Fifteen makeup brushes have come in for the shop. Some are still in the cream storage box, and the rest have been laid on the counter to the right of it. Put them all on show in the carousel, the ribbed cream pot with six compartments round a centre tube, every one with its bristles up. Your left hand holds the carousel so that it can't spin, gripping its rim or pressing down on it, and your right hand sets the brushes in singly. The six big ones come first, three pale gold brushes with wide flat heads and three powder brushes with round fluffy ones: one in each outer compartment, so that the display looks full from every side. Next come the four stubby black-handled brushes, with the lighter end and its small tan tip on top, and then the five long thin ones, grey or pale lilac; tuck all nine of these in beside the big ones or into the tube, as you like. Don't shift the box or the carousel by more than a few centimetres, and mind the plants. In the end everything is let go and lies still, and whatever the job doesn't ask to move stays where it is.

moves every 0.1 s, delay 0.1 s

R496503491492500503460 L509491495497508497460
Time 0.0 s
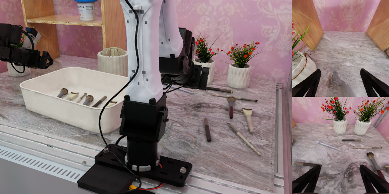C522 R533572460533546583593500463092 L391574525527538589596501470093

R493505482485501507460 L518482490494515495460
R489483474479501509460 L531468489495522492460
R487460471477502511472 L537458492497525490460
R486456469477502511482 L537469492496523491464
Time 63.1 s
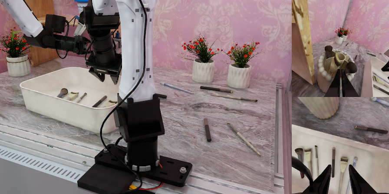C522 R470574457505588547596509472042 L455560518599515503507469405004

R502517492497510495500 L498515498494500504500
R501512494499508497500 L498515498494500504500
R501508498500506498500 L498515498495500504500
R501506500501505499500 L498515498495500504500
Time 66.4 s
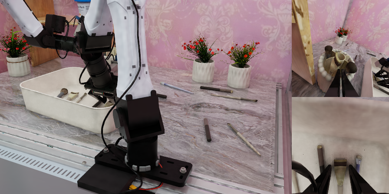C522 R470590454517590541592501461042 L455560518599515503507469405004

R500505499 L498515498495500503500
R500505499 L498515498495500503500
R500505499 L498515498495500504500
R500504499 L498515498495500504500
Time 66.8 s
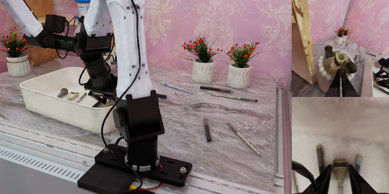C522 R470591454517589541592501460042 L455560518599515503507469405004

R500504499 L498515498495500504500
R500504498499499500476 L498515498495500504500
R500504498499499500476 L498515498494500504500
R500504497498499500488 L498515498494500503500
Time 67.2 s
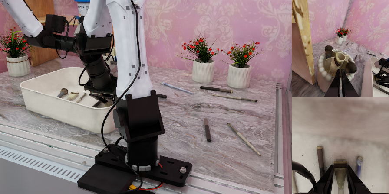C522 R470591454518589542592501460027 L455560518599515503507469405004

R500504496498499500492 L498515498495500504500
R500503497498499500492 L498515498495500504500
R500503497498499500492 L498515498495500504500
R501487496497497500490 L498515498494500504500
R502469495495494500490 L498515498495500504500
R503448507497490502490 L498515498495500504500
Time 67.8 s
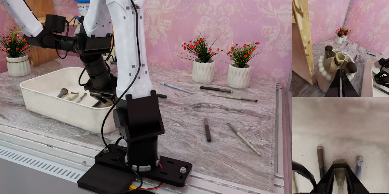C522 R470591454517590541592500461026 L455560518599515503507469405004

R502428522502486504490 L498515498494500504500
R504418541508484505490 L498515498494500504500
R505420547509482504490 L498515498494500504500
R506428547508480502490 L498515498495500503500
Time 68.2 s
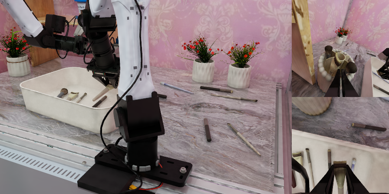C522 R471572463509590543596504473026 L455560518599515503507469405004

R507432547509479501490 L498515498495500503500
R507437549510478500490 L498515498495500504500
R507442550510477499490 L498515498495500504500
R507442553511477497490 L498515498495500504500
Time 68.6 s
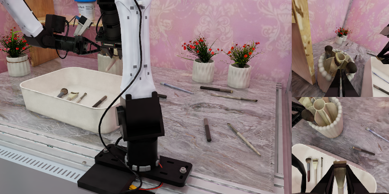C522 R474554480499586551599508490026 L455560518599515503507469405004

R506441554513476497490 L498515498494500504500
R506443552515478496490 L498515497495500503500
R507447548515479496490 L498515497495500504500
R505459534512484496490 L498515498495500504500
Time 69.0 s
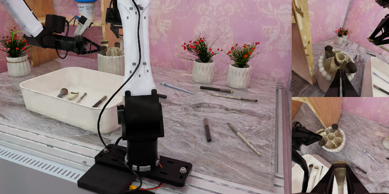C522 R478541498491580560599505509026 L455560518599515503507469405004

R502468522509488497490 L498515498495500504500
R500475511507492498490 L498515498494500504500
R500476509507494499490 L498515498494500504500
R502474510507496500490 L498515498494500504500
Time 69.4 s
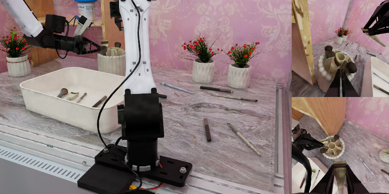C522 R478539504487578561598502518026 L455560518599515503507469405004

R504473511508497500490 L498515498495500503500
R504472512508497500490 L498515498495500503500
R503475508507498500490 L498515498495500504500
R502476507507498500490 L498515498495500504500
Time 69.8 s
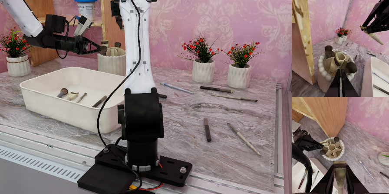C522 R479537506487577562598501520026 L455560518599515503507469405004

R502477504506499500490 L498515498495500504500
R502477504506499500490 L498515498495500503500
R502477504507499501490 L498515498494500504500
R502477504507499501490 L498515498494500504500
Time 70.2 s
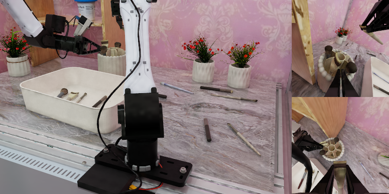C522 R479537506486577562598501521026 L455560518599515503507469405004

R502479504506499501490 L498515498495500504500
R501479504506499500490 L498515498495500504500
R500483503505500500490 L498515498495500504500
R499490500503500500490 L498515498494500503500
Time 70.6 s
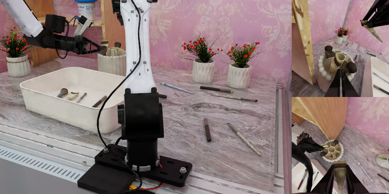C522 R479534508486575565598500521026 L455560518599515503507469405004

R499494499 L498515498494500504500
R499495498 L498515498495500504500
R499495498 L498515497495500504500
R500496498 L498515498494500504500
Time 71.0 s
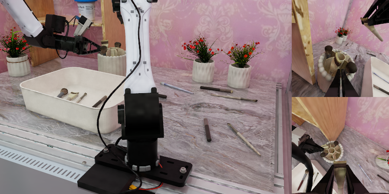C522 R479533508486574566598500521026 L455560518599515503507469405004

L498515498494500504500
R500503499 L498515498495500504500
R500506499 L498515497495500503500
R500505499 L498515497494500504500
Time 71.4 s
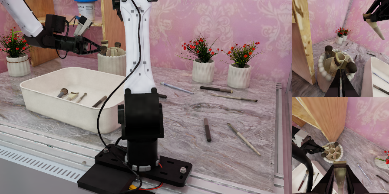C522 R479531507486573567598500521026 L455560518599515503507469405004

R501504500 L498515497494500504500
L498515498495500504500
L498515498495500503500
L498515498494500503500
R498493511508501503509 L498515498495500504500
R497485522516502505500 L498515497495500504500
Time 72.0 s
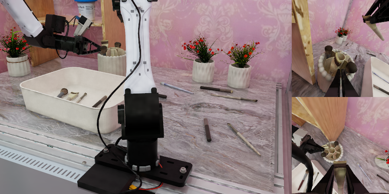C522 R479532508486573567598500521027 L455560518599515503507469405004

R495480530523503507500 L498515498495500503500
R493472536528503509500 L498515498494500504500
R493467538531503510500 L498515498494500504500
R493463539533503511500 L498515498495500504500
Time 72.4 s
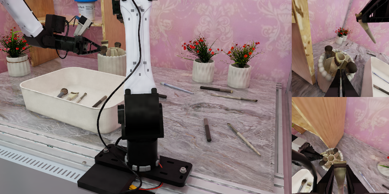C522 R479532514485562577598501519027 L455560518599515503507469405004

R492463538534502511500 L498515498495500504500
R492462538535501511500 L498515498495500504500
R491465538534501512500 L498515498494500504500
R490472538533500512500 L498515498494500504500
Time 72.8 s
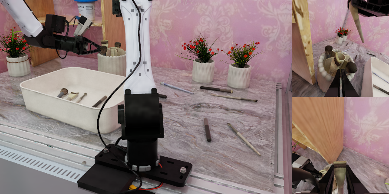C522 R478523525483531594599505517027 L455560518599515503507469405004

R489488539529499511500 L498515498494500504500
R489499538526498511500 L498515498495500504500
R489506531520498509500 L498515498495500503500
R489503525517498507500 L498515498494500504500
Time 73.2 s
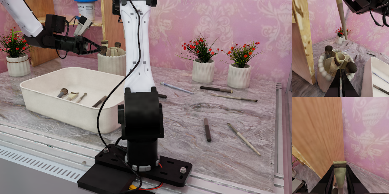C522 R476525537482507598598509517027 L455560518599515503507469405004

R490498513514498505500 L498515498494500504500
R491497504511498504500 L498515498495500504500
R493505498508498503500 L498515498495500504500
R494519495504498502500 L498515498494500504500
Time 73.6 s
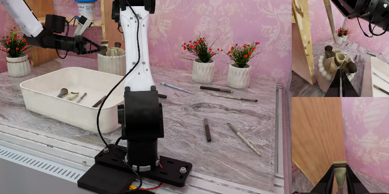C522 R475524539482495598598510519027 L455560518599515503507469405004

R495529493 L498515498494500504500
R495529491 L498515497494500503500
R495533489500498501500 L498515498495500504500
R495536487498498500500 L498515498495500504500
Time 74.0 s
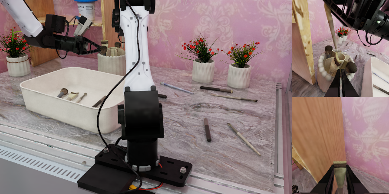C522 R475533536482497598598511519027 L455560518599515503507469405004

R495536486495498500500 L498515498495500504500
R496532486493497499500 L498515498495500504500
R496523488494497499500 L498515497495500504500
R497518489494497499500 L498515498495500503500
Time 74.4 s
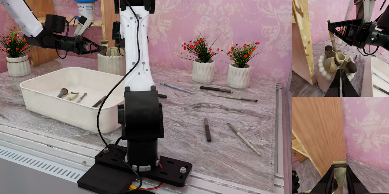C522 R475545532480505598597512519027 L455560518599515503507469405004

R499513489494498499500 L498515498495500504500
R499512490494498498500 L498515498495500504500
R500511491494499498500 L498515498495500504500
R499511492495498498500 L498515497494500504500
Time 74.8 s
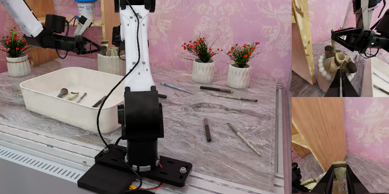C522 R475549529480509598597512519027 L455560518599515503507469405004

R499510493495498498500 L498515497494500504500
R499510493495498498500 L498515498495500504500
R499509493496498498500 L498515498495500504500
R499509493496499499500 L498515498495500504500
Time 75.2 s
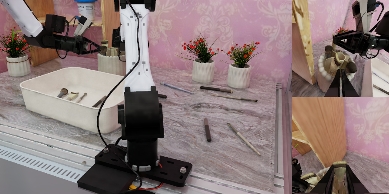C522 R475552527479513597597512519027 L455560518599515503507469405004

R499507494497499499500 L498515497495500504500
R499504496497499499500 L498515498495500504500
R499501497 L498515498495500504500
R499500497 L498515498494500504500
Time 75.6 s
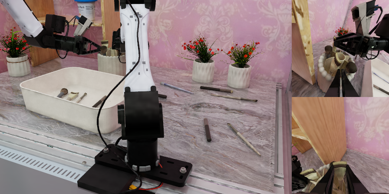C522 R475554526479515597597512519027 L455560518599515503507469405004

R499499498 L498515498494500504500
R500499498 L498515497495500504500
L498515498495500504500
L498515498495500504500
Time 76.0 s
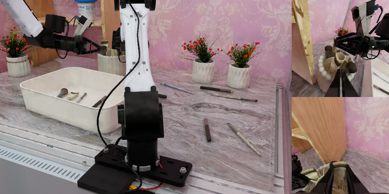C522 R475553526479516596597512519027 L455560518599515503507469405004

L498515498494500504500
L498515498494500504500
L498515498494500504500
L498515497495500503500
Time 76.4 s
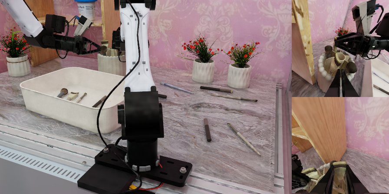C522 R475553526479517596597512520027 L455560518599515503507469405004

L498515498495500504500
L498515498495500504500
R499500500500499500514 L499515498495500503500
R500500500501500500509 L498515498494500504500
L498515498495500504500
L498515498495500504500
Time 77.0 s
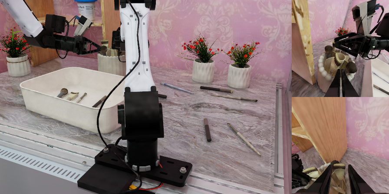C522 R474554526478517596597512520036 L455560518599515503507469405004

L498515498494500504500
R501498501 L498515498495500503500
R501498501 L498515498494500504500
R502488495497501501500 L498515498495500504500
R503478489493502501500 L498515497495500504500
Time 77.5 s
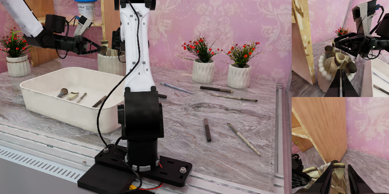C522 R474553526478517596597512520036 L455560518599515503507469405004

R500474477488503503500 L498515498494500504500
R496476468484504505500 L498515498494500504500
R491498462479505506500 L498515498495500504500
R483520460474505506500 L498515497494500504500
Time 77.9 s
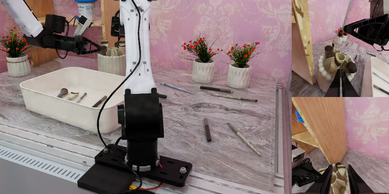C522 R474538518480521596597515517036 L455560518599515503507469405004

R478538460471504505500 L498515498494500504500
R479544460470505504500 L498515498495500504500
R480543461471505503500 L498515498495500504500
R481540461472506502500 L498515498494500503500
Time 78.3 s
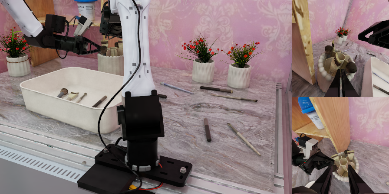C522 R466544506479541589597522512036 L455560518599515503507469405004

R480538462474506501500 L498515498494500504500
R480538463475506500500 L498515498495500504500
R480536465476506498500 L498515498495500504500
R481534466477506497500 L498515498494500504500
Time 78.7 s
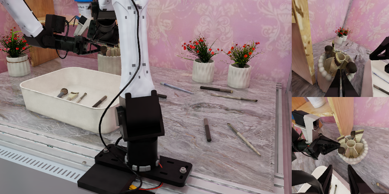C522 R457553495480560578597524506036 L455560518599515503507469405004

R481530469479506496500 L498515498494500504500
R481531471480507495500 L498515498495500504500
R481536472480507493500 L498515498494500504500
R481543472479507491500 L498515498494500504500
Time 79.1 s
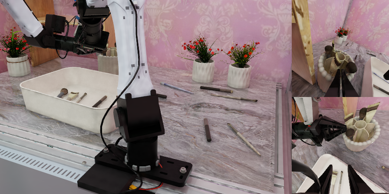C522 R448558487483571568597523501036 L455560518599515503507469405004

R483548472479507489500 L498515498495500504500
R485549471480507488500 L498515498495500504500
R487546473482507488500 L498515498495500504500
R490542477484506488500 L498515498494500504500
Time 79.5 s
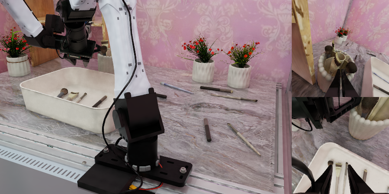C522 R441567480489581558599516496036 L455560518599515503507469405004

R494536481487506489500 L498515497494500504500
R498532486489505490500 L498515498494500504500
R500529488492505491500 L499515498495500504500
R500526491493504492500 L498515498495500504500
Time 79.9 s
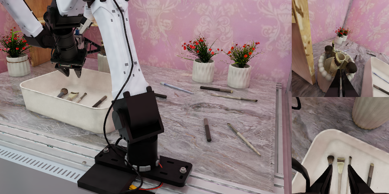C522 R436575475496587550599508493036 L455560518599515503507469405004

R500525491494503493500 L498515498495500503500
R500523493494503494500 L498515498494500504500
R500521494495503494500 L498515498495500504500
R501521494495503494500 L498515498495500504500
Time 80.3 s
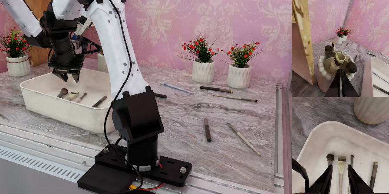C522 R434578474498588548600506492036 L455560518599515503507469405004

R502521493495502494500 L498515498495500504500
R503521493495502494500 L498515498494500504500
R504519494495502494500 L498515497494500504500
R505518495496502495500 L498515497494500504500
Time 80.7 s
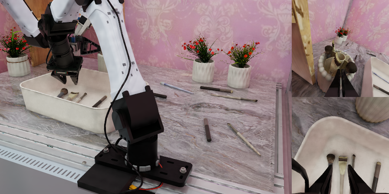C522 R433580473499588547600505493036 L455560518599515503507469405004

R505516495496502495500 L498515498495500504500
R505515495496502495500 L498515498495500504500
R505516495496502495500 L498515498495500503500
R505516495496502495500 L498515498495500503500
R504514495496502496500 L499515497495500504500
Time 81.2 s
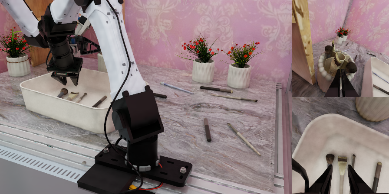C522 R434582473501589546600503492036 L455560518599515503507469405004

R503508496497501497500 L498515497495500504500
R502501499 L498515498495500504500
R500498501 L498515498495500504500
L499515498494500504500
